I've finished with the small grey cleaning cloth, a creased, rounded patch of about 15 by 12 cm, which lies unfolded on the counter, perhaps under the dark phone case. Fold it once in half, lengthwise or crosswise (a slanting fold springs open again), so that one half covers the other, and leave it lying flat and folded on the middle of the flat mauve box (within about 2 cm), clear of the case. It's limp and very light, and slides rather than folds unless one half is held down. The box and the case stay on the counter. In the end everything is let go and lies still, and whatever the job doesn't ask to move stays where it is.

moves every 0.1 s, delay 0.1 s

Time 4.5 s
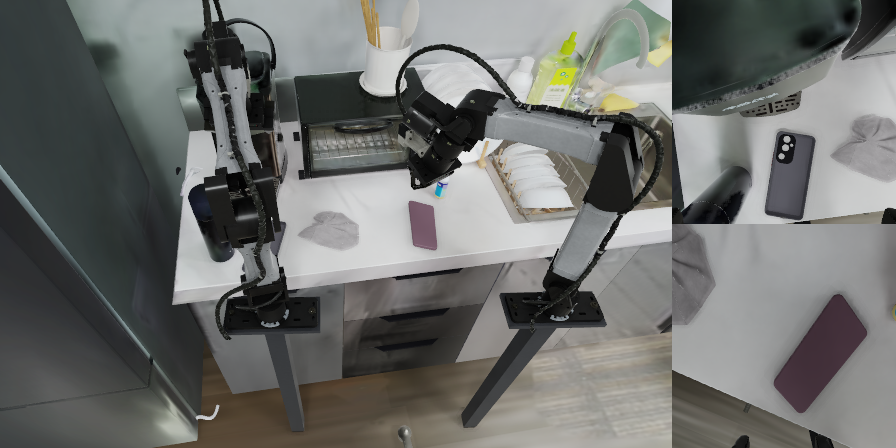C551 R545681427481594527584501555033 L453650436499590544600501500093

R490503499500495499500
R477507498499490498500
R467511498499485498500
R459514497498481498500
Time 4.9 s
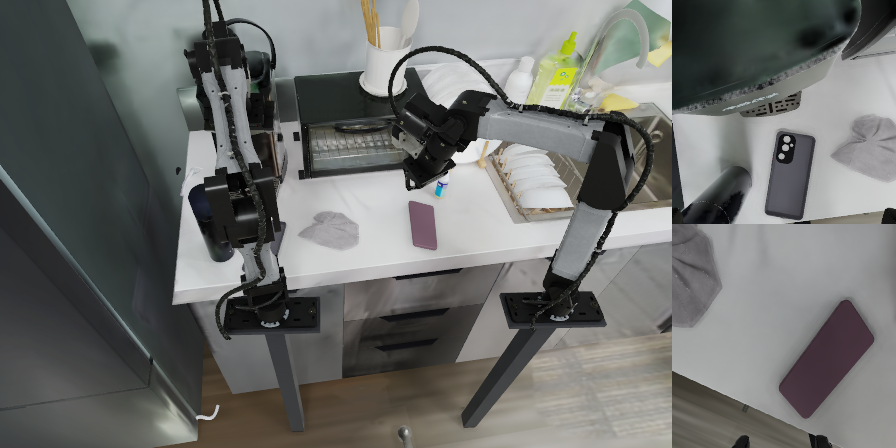C551 R541682427481595526582500558033 L453650436499590544600501500093

R457515496498479498500
R461512495498480499500
R461511495498480499500
R460511495497479499500
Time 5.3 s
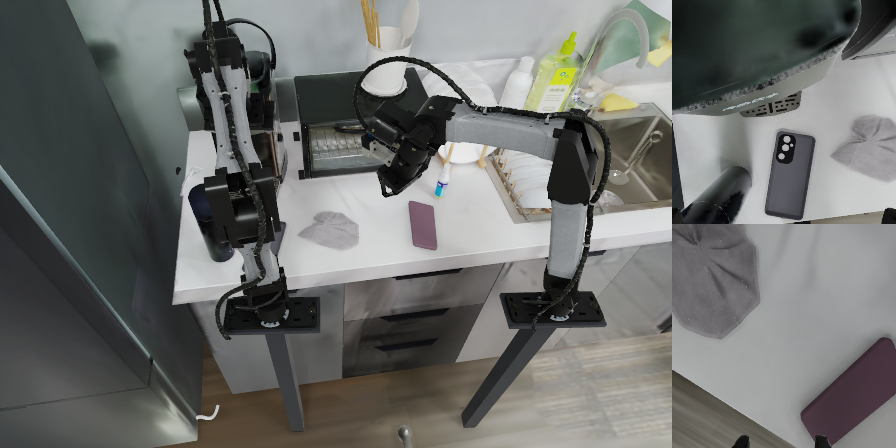C551 R528687427480596522571499571033 L453650436499590544600501500093

R464511495497481499500
R465514493496480498500
R468515491496480497500
R468513492496480497500
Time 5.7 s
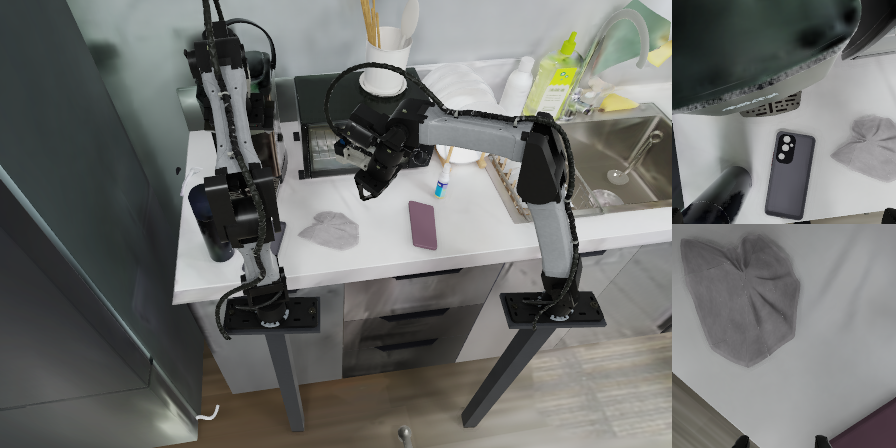C551 R514690427477596518558499581033 L453650436499590544600501500093

R481511491496485497500
R487510491496486496500
R490509491496488496500
R486508493497488497500
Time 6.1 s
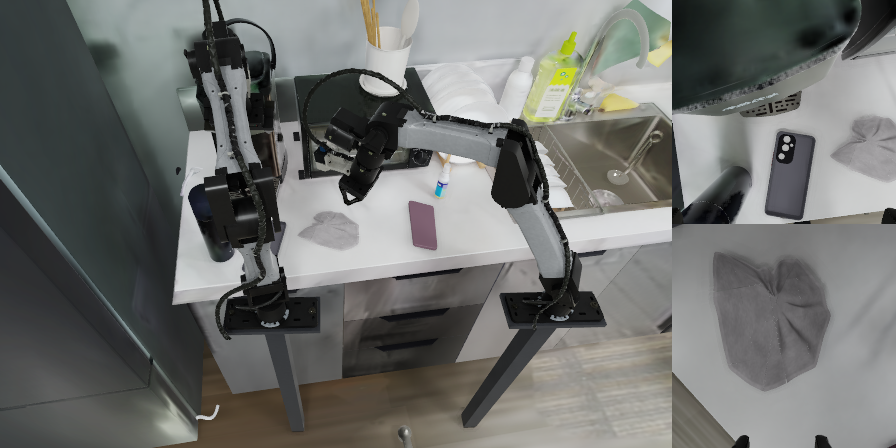C551 R506693427476596514547499588033 L453650436499590544600501500093

R489510491496489497500
R493510491496490496500
R495509492496492497500
R496508493496492497500
